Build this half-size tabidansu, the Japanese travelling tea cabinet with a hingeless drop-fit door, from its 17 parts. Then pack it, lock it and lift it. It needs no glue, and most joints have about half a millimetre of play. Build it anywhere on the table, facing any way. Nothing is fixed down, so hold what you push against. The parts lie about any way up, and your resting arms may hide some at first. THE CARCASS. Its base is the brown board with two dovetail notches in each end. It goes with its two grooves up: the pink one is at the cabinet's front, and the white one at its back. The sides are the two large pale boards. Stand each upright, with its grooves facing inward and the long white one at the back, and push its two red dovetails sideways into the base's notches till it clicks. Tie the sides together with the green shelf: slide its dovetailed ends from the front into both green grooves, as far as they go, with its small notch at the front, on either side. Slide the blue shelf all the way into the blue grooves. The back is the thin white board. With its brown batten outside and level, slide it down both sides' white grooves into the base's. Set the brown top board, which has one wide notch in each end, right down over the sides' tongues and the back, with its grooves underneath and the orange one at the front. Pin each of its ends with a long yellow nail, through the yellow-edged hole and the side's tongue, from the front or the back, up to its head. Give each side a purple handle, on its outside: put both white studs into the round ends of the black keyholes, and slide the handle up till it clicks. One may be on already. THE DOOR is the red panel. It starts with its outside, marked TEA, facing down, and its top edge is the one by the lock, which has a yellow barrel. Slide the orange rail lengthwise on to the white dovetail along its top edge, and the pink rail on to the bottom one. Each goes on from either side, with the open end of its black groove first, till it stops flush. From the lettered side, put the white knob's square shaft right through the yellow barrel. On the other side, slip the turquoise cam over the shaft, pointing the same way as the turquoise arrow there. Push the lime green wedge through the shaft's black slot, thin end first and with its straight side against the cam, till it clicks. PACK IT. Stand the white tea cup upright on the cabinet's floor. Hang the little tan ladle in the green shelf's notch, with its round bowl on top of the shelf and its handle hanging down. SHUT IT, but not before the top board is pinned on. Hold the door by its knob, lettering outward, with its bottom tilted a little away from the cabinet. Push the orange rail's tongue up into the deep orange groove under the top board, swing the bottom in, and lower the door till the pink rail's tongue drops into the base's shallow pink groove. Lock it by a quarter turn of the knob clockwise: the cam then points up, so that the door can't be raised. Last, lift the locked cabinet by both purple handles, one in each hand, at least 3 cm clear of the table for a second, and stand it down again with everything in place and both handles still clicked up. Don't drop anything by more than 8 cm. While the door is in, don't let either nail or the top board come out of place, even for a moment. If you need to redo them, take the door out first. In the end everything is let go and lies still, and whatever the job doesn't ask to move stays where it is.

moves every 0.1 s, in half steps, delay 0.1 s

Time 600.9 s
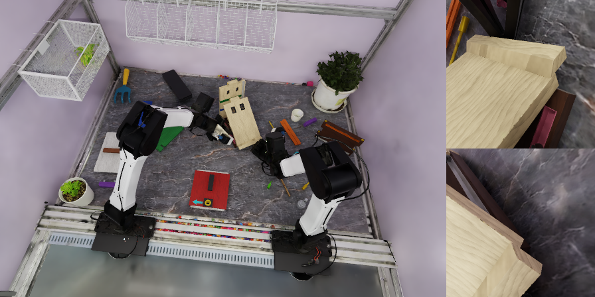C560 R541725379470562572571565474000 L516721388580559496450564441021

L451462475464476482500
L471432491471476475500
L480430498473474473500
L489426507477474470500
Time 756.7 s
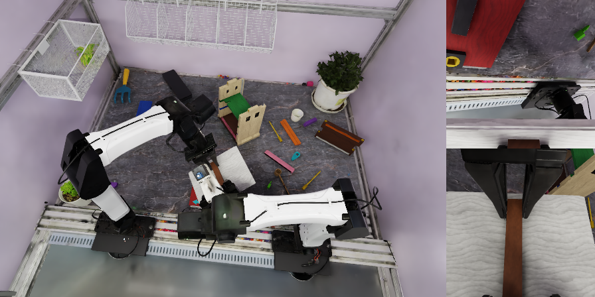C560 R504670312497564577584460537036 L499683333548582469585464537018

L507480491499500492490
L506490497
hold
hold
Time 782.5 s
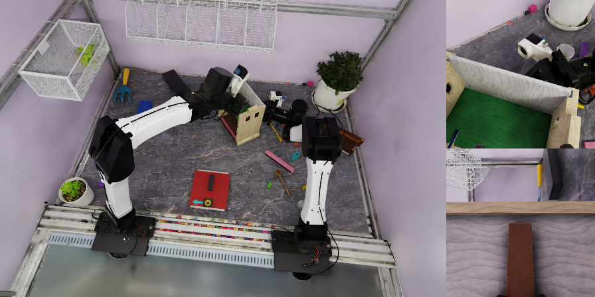C560 R536700412408500540500600500018 L522670394560556558572495430047

R498506500
R498506500
R498506500
R498506500
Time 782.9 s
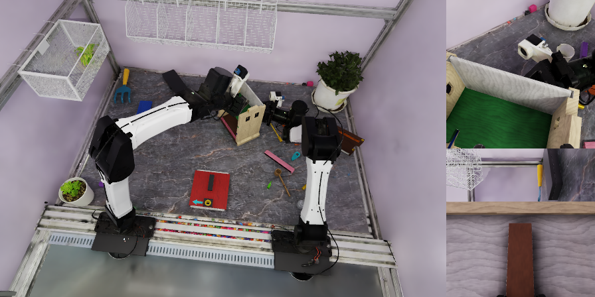C560 R536701412409500540500600500018 L522670394560556558572495430047

R498506500
R498506500
R498506500
R498506500
R498506500
R498506500502500500530
R498506500502500500530
R498504500502500500524
R498486502
R498478502
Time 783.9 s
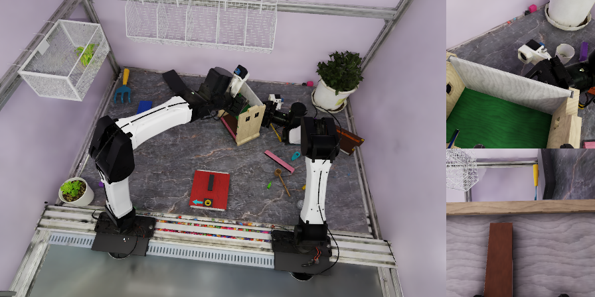C560 R536704412409500540500600498046 L522670394560556558572495430047

R498478502
R498480502
R498480502
R498480502
R498480502
R498480502
R498482502
R500484502
R500484500
R500486500
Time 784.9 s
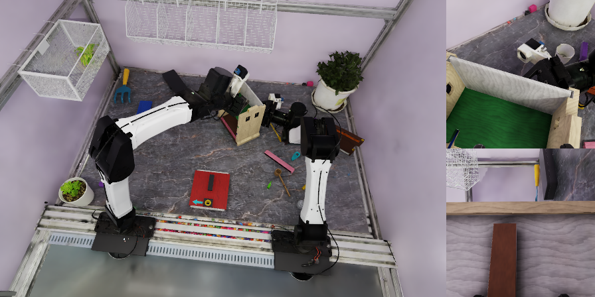C560 R536704412408500540500600500046 L522670394560556558572495430047

R500490500
hold
hold
hold
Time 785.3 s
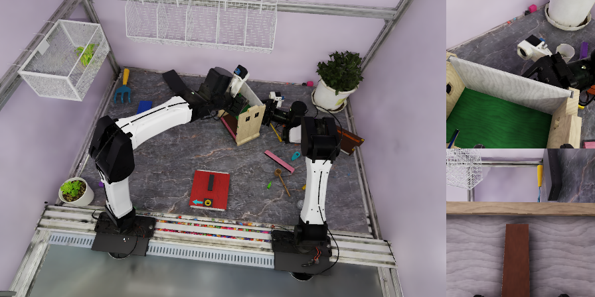C560 R536702412408499540500600502046 L522670394560556558572495430047

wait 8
R508504495
R515504490498498500500
R523506485500496498500
R528508481
R536512476
R546514479500500496500
R556506480503508492500
R560498479507514487500
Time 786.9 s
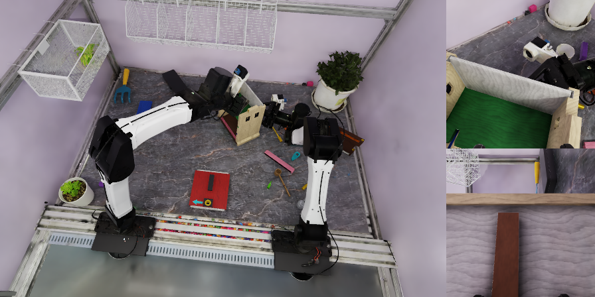C560 R540704410408500540501600501046 L522670394560556558572495430047

R558488479510516483500
R557486484512518481500
R559492483514520478489
R560500481511522477489
